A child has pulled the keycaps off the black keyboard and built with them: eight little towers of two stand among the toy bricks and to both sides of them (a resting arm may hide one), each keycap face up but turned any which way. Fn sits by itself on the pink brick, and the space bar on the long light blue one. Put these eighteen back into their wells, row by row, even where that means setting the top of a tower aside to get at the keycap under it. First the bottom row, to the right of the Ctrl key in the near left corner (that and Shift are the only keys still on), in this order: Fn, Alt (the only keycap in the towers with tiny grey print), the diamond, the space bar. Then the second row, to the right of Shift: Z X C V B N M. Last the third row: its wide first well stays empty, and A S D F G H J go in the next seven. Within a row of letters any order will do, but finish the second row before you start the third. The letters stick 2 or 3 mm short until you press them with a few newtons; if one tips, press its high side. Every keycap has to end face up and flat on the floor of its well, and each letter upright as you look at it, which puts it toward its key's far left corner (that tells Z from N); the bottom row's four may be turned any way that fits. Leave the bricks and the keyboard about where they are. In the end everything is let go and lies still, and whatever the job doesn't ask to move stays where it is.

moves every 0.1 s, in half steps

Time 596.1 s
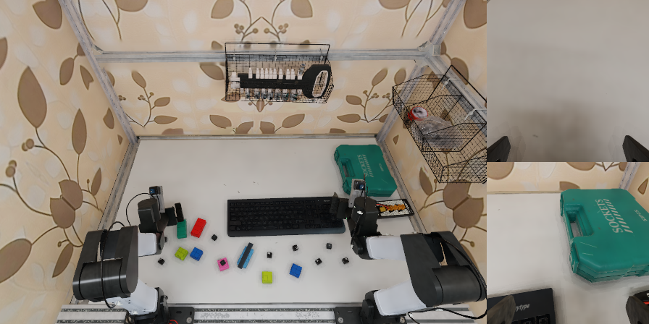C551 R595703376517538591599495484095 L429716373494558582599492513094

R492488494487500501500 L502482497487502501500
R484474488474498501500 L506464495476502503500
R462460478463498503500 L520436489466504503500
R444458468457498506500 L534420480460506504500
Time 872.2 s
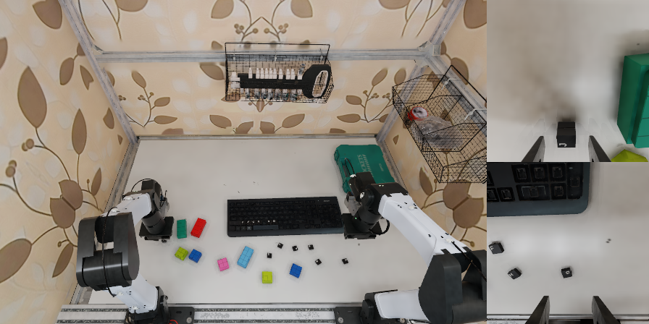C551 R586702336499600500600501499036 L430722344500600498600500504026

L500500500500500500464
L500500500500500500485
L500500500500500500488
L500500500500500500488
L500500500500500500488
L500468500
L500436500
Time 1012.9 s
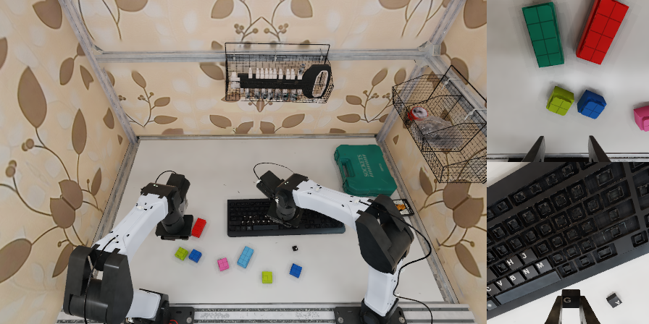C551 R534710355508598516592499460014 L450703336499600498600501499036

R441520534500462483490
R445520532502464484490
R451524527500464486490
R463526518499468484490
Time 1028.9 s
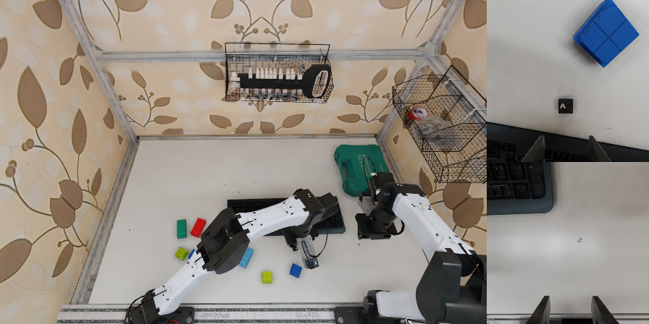C551 R597702336500600500600500499035 L544716337501600501404501473036

L497524490497504505500
L499516492
L499506494
L498504496
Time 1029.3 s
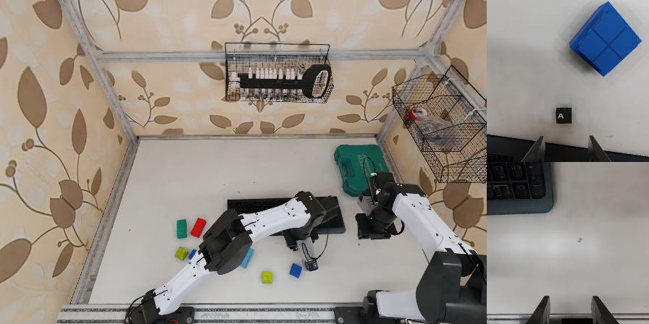C551 R597702336500600500600500498035 L544718336499600500403499475036

L497504498
L497504498
L497504498
hold
hold
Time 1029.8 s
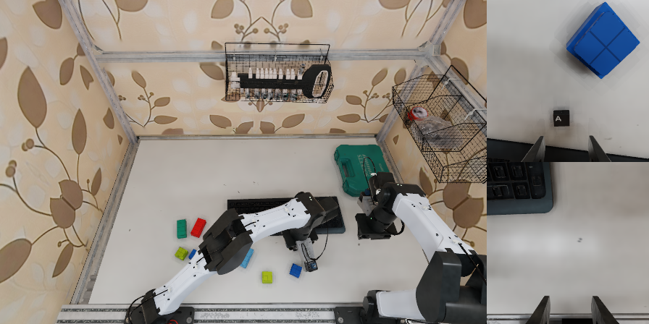C551 R597702336500600500600500498035 L544719336498600500403498475036

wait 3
L503506500
L506512499500498500500
L508516499
L510520497
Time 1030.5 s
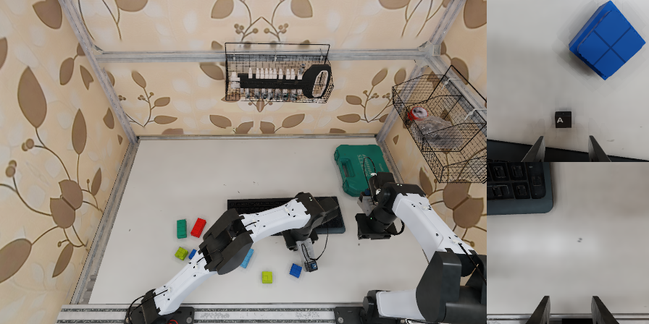C551 R597702336500600500600500498035 L544720336499600500403499475036

L507526497
L506526499
L506522499
L503518500
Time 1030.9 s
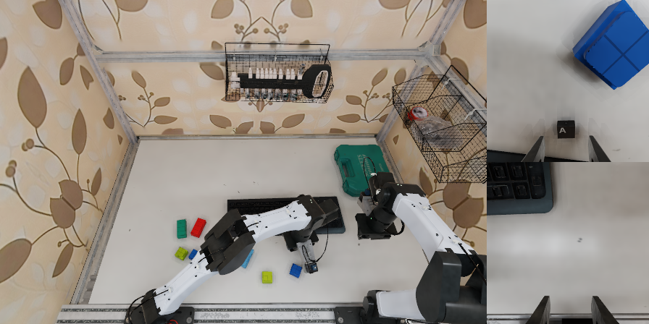C551 R597702336500600500600500498035 L545722336499600500403499475036

L501514498
L500512497
L500510497
L500508497
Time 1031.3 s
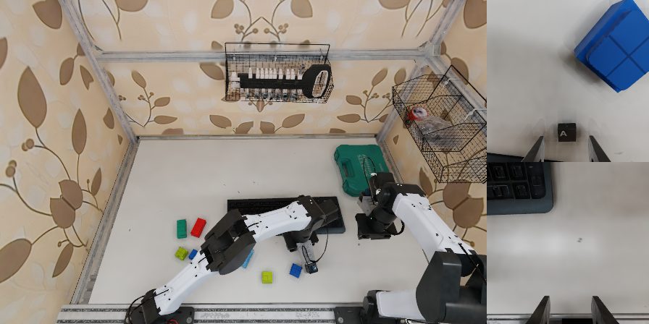C551 R597702336500600500600500498035 L545723336499600500403499475036

L500508497
L500506497
hold
hold
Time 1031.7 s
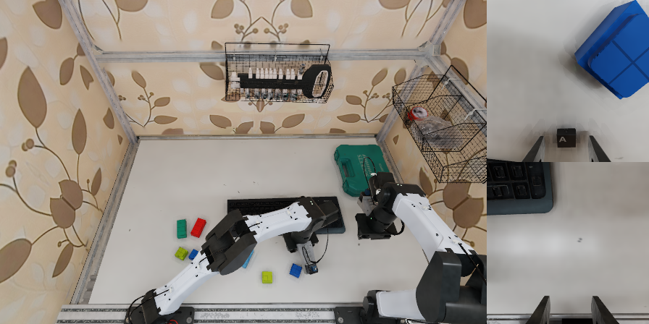C551 R597702336500600500600500498035 L545724336498600500403498474036

hold
hold
L500500500500498500464
L500500500500498500464
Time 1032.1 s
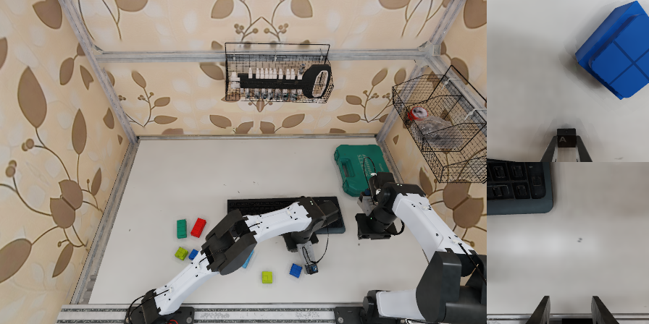C551 R597702336500600500600500498035 L545724336498600500404498474014

L500500500500500500486
L500500500500500500487
L500500500500500500487
L499500502500500500487
L500474500
L500448500
L502448501
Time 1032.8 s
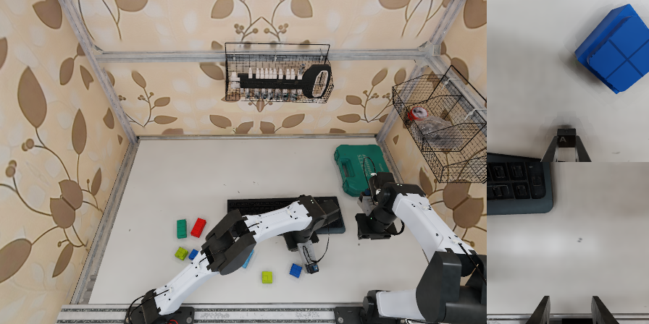C551 R597702336500600500600500498035 L545721336499600500404499473014

L500460500
L492480497
L492486497
L496486499
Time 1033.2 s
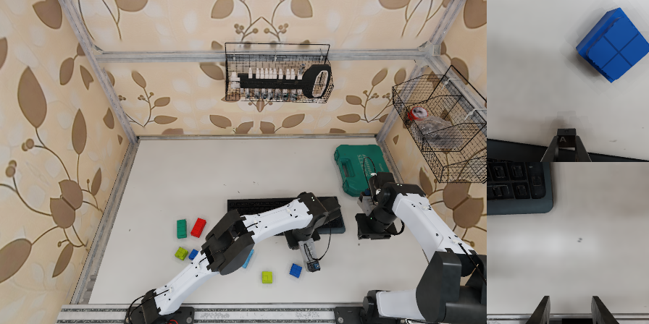C551 R597702336500600500600500498035 L545719336498600500404499473014

L498486499
L500488500
L502490501
L502490501
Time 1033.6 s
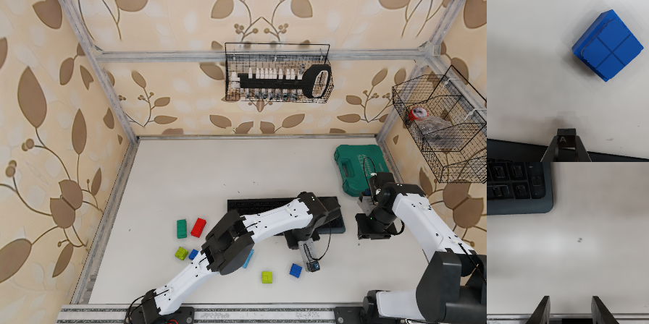C551 R597702336500600500600500498035 L545719336497600499404497473014

L503492502
L503492502
L502494501
hold
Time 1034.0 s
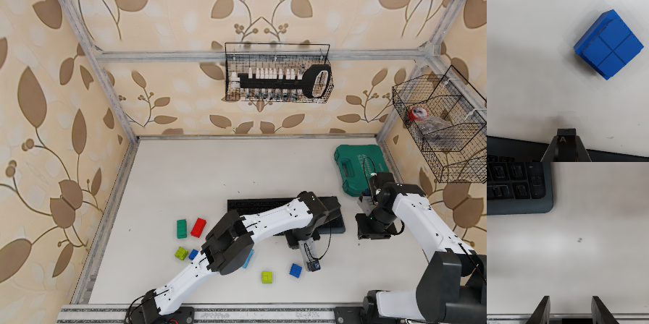C551 R597702336500600500600500498035 L545718336498600500404498473014

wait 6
L498492503500488500490
L495484504502474501490
L486480510504460501490
L480474515504450501490
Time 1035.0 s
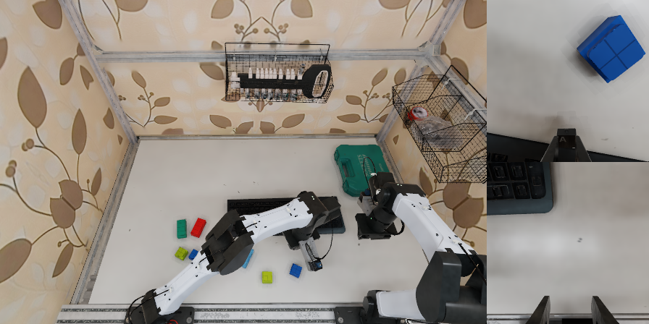C551 R597702336500600500600500498035 L544718336497600499407497463014

L472472522507444500490
L464474526509440501490
L460480533509438504490
L460486535510438503490
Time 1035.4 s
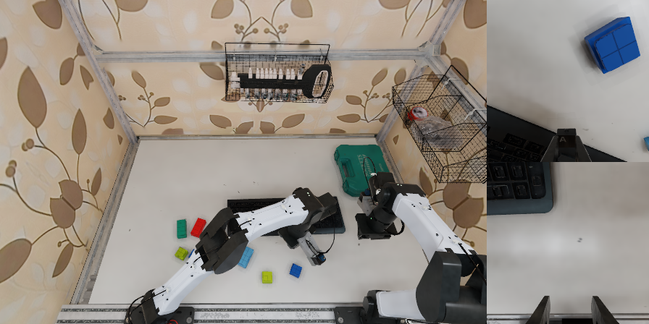C551 R597702336500600500600500498035 L540714337497600500420498440014

L462490537510438503490
L461490534510438503490
L466488537513438499490
L466488537516438499490
